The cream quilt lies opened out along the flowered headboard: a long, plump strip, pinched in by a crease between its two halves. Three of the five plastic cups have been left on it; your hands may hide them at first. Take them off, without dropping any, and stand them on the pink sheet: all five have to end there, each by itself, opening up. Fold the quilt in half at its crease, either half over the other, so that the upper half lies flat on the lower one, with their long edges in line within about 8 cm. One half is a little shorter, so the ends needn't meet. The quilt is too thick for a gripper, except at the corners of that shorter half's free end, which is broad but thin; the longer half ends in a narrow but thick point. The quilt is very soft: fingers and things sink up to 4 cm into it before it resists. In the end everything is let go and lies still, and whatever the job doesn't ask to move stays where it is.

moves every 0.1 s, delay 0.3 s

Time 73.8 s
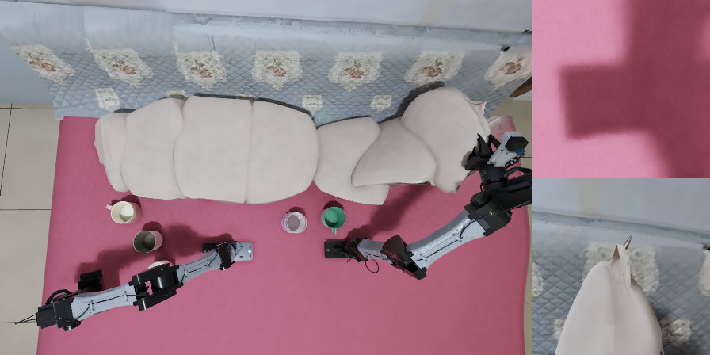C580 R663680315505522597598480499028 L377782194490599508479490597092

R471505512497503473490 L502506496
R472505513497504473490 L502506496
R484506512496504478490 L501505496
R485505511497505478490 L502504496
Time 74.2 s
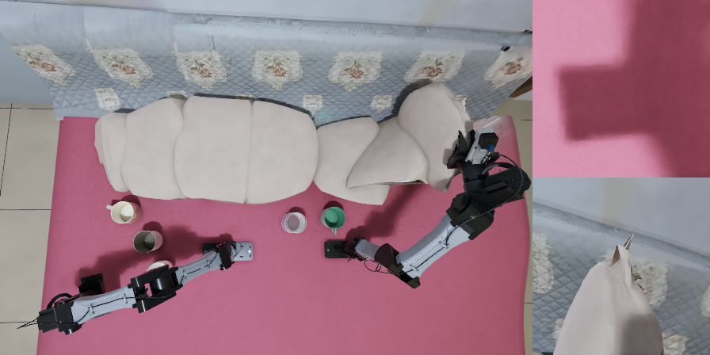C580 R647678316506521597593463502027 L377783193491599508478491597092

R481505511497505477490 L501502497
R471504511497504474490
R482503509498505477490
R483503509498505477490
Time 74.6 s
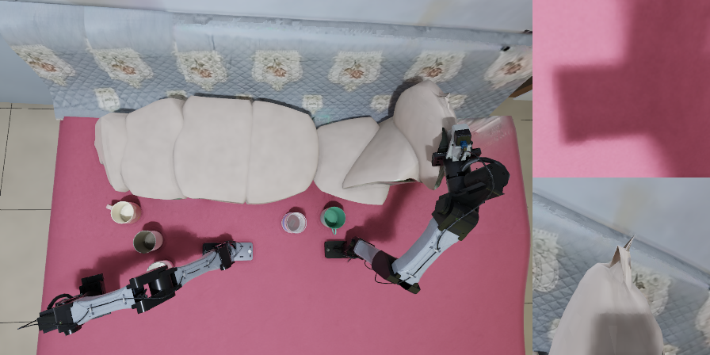C580 R636678318508522597587451504027 L377784192492599508478490597092

R479502510499506476490
R470502510499505474490
R481501508499506477490
R481500507500506477490
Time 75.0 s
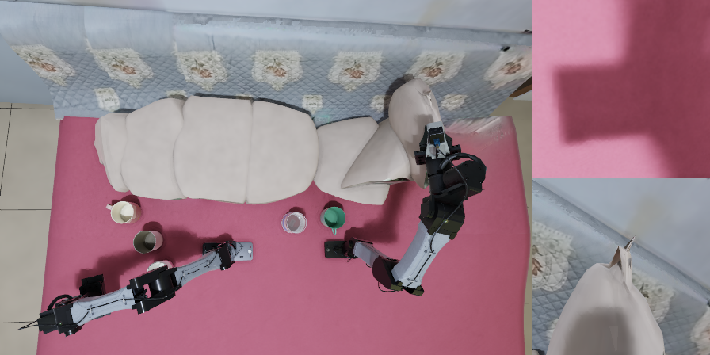C580 R624678319509522597580440506027 L377784192492599508478490597092

R477501508500506476490
R469502509499505474490
R480501507500506477490
R479501509500506477490
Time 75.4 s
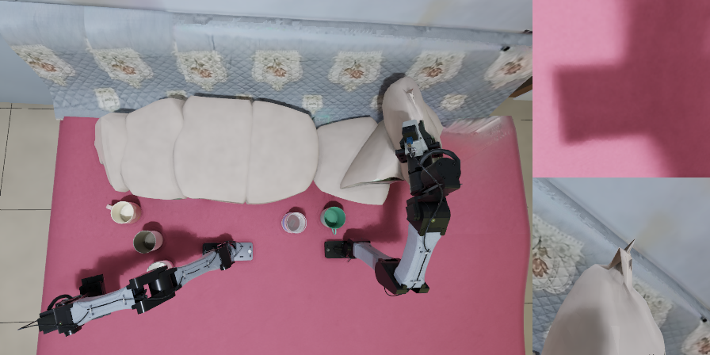C580 R612678320511521597572431507026 L377784192492599508478490597092

R474503510499506475490
R464504512498505474490
R474505513498505476490
R473502513499505476490
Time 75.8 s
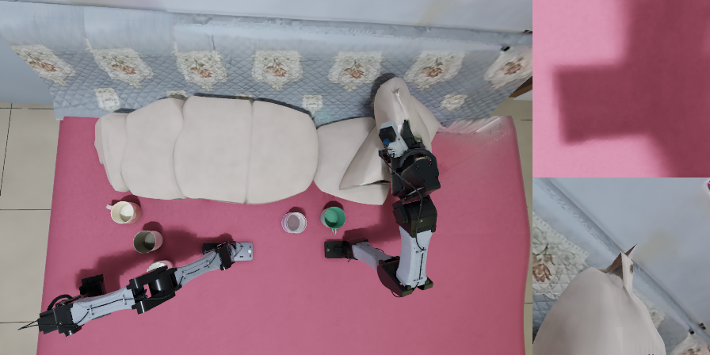C580 R602677319512518598564423506026 L377784192492599508478490597092

R469497509500504476490
R460495508499503474490
R469493507500503477490
R469490504501503477490
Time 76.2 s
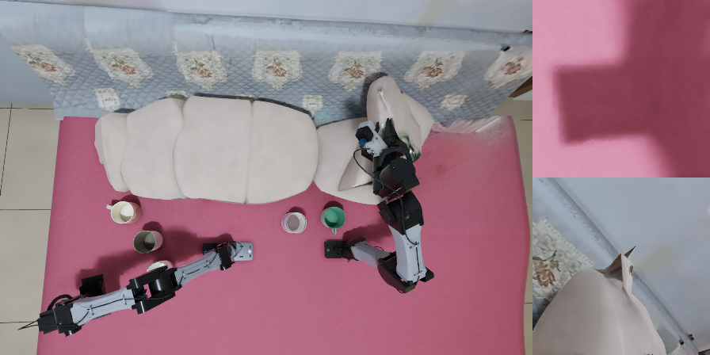C580 R591678321514517598555417506026 L377784192492599508478490597092

R466489502502502476490
R457489502502501475490
R466493503500501477490
R463496503500501476490
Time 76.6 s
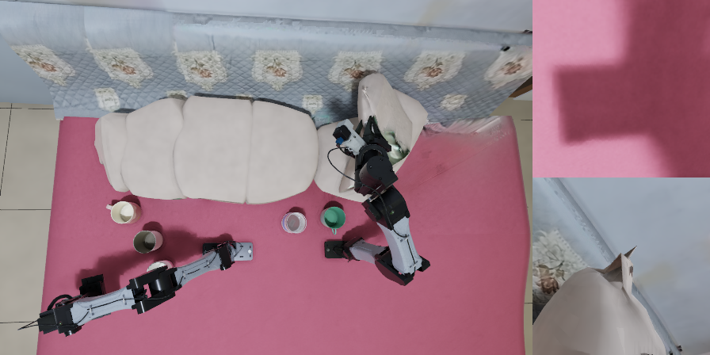C580 R580677322514514598546412506025 L377784192492599508478490597092

R459497501500500475490
R450499500499499473490
R458501501498499475490
R457504500499498475490
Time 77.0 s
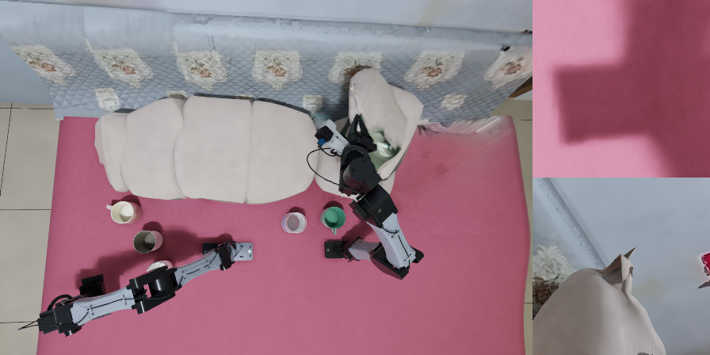C580 R570675321515510598539408504025 L377784192492599508478490597092

R454506498499498475490
R449507496498497473490
R451510497497496473490
R456512497497496474490
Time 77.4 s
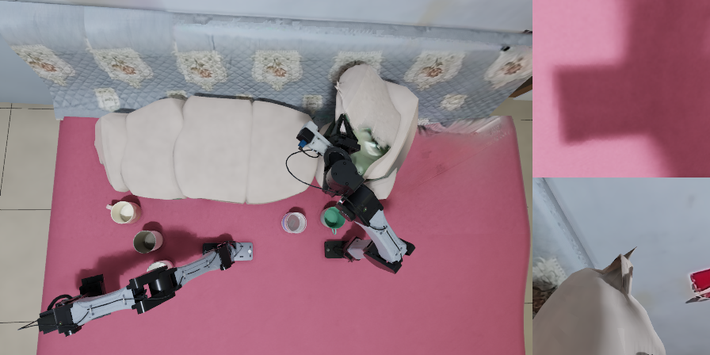C580 R560673320515507599531405502025 L377784192492599508478490597092

R460512497497497476490
R462512497497497477490
R463513497497496478490
R465514498497496479490
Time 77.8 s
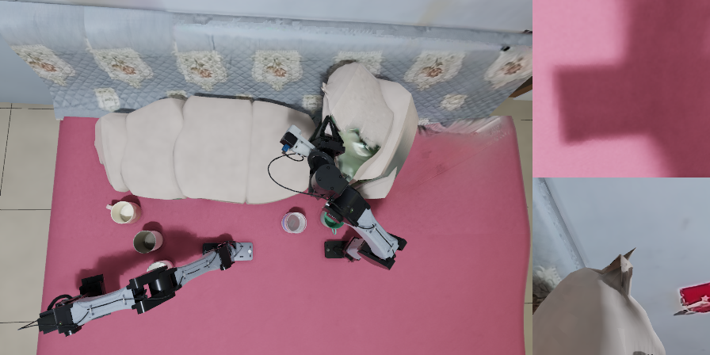C580 R551673319513505599523403502025 L377784192492599508478490597092

R464514498497496480490
R463515499497495480490
R462516499497495480490
R461516498497494480490
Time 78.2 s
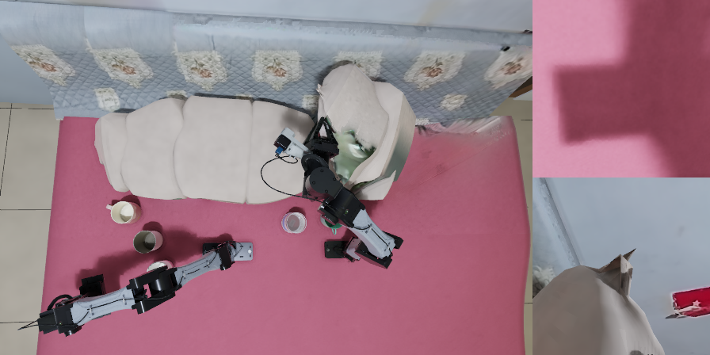C580 R549673318514504599518402502025 L377784192492599508478490597092

R463517499497494481490
R466517500496494482490
R467517500496494482490
R467517500496494482490
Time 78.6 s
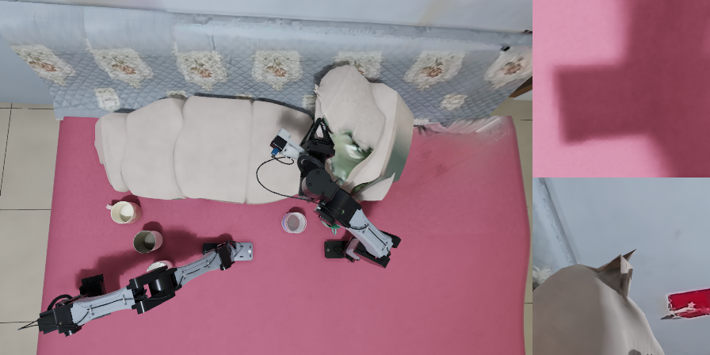C580 R547672317514503599516401501025 L377784192492599508478490597092

R467518501496494482490
R467518501496494482490
R472516501496495484490
R482510501497496487490
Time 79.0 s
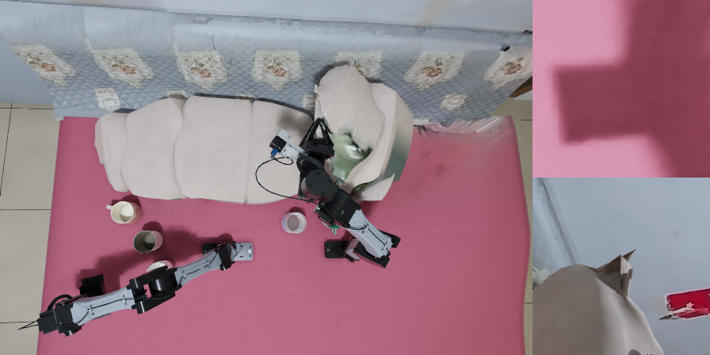C580 R546673317514503599514401501025 L377784192492599508478490597092

R492502500499497491490
R498497499500498493490
R500497499500499494490
R500498498500499495490
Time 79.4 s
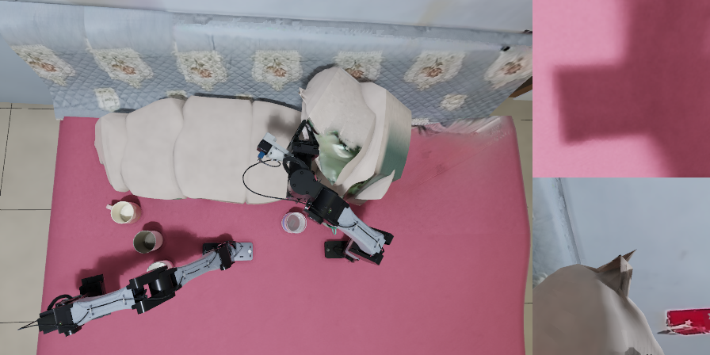C580 R538678318511505599505400505024 L377784192492599508478490597092

R501498499500499497490
R501499499
R502499499
R502499499
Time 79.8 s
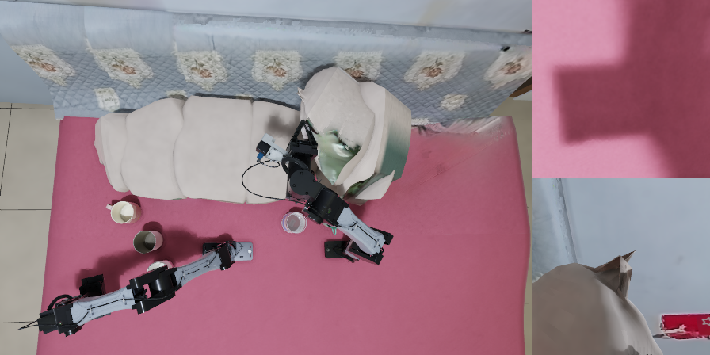C580 R538677318510505599501400504024 L377784192492599508478490597092

R502499499
R488502496500498498490
R473504492500496495490
R472504492500497495490
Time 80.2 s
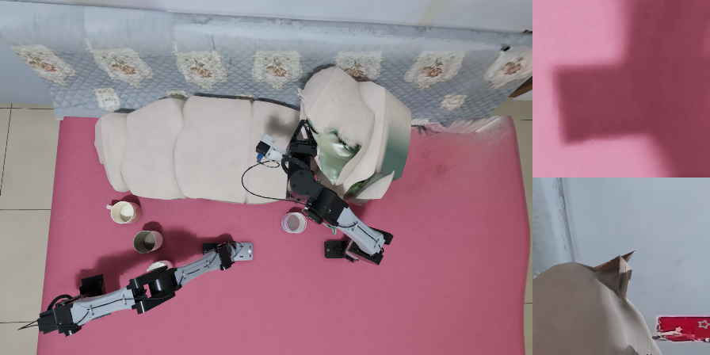C580 R538677318510505599499400505024 L377784192492599508478490597092

R465508492500496494490
R460514493499495492490
R454517491499494491490
R463515494499495493490
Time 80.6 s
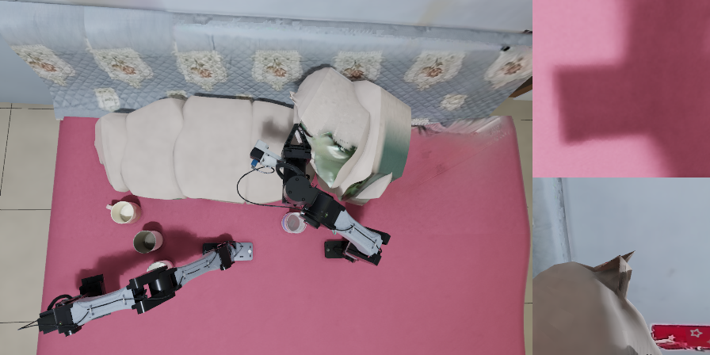C580 R531676314505504600494400504024 L377784192492599508478490597092

R462516492499494493490
R461517491499493494490
R455519487499490493490
R461519490498492494490
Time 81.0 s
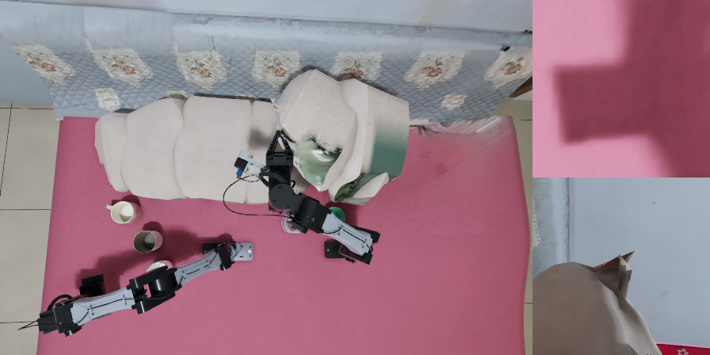C580 R521679310499504600486401504024 L377784192492599508478490597092

R459521490498490494490
R456524489498489495490
R450527486497487494490
R455526490497488495490
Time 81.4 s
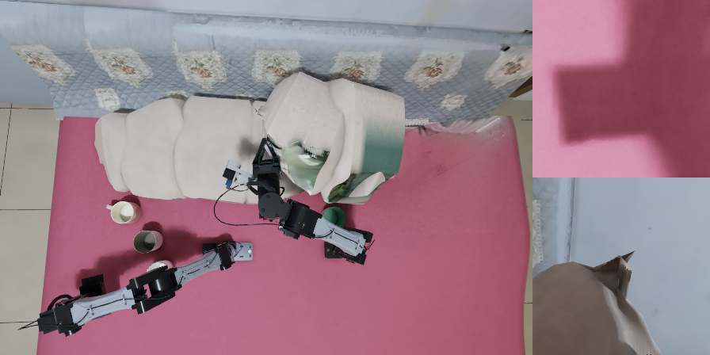C580 R512681305492504600480402502024 L377784192492599508478490597092

R453529489497487495490
R452532488496487495490
R449534486496486495490
R456532489496488496490
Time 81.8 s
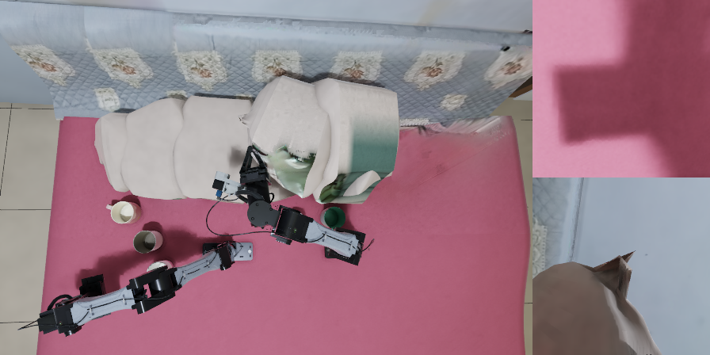C580 R503685300483505598475403501024 L377784192492599508478490597092

R455535488496488497490
R455535489496488498490
R453539488496488498490
R460535492496491499490
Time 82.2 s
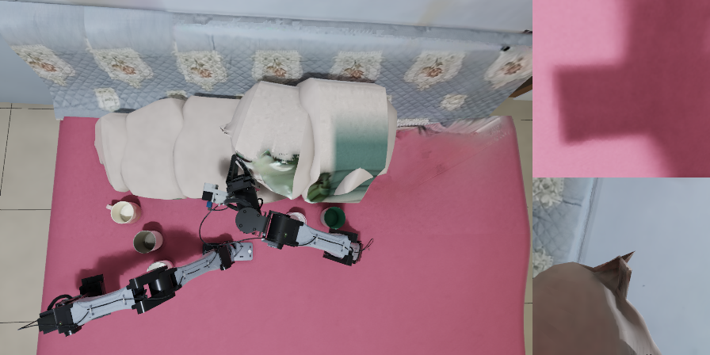C580 R492690295473508596470405499024 L377784192492599508478490597092

R460539493496491499490
R459541494496492500490
R458545494496492500490
R465544497496494498490
